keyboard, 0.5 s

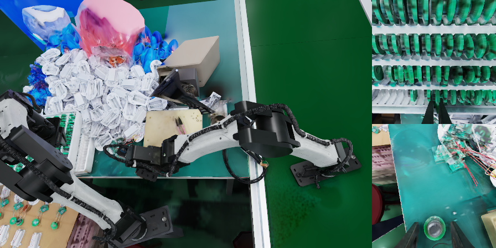R -266 739 233, -60 78 20, 31 0 95, 41. L -538 654 300, -6 100 -1, -6 1 100, 7. Camera 755, -14 88 46, 99 15 0

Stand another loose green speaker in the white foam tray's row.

L> a1 f1 s7 k2 j1 x3
